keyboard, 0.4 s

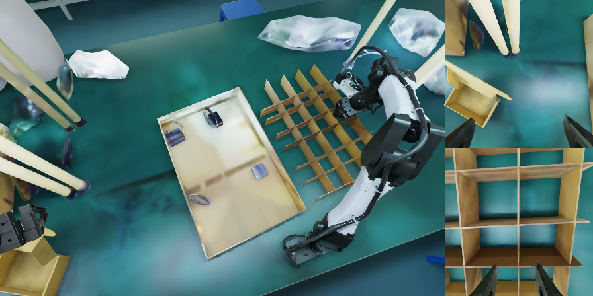R 431 716 477, -11 96 24, 92 1 40, 40. L -418 498 63, -16 87 46, 94 -1 35, 92. Camera 819, 0 91 42, 100 0 0

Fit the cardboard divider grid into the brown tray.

R> f1 s1 x1
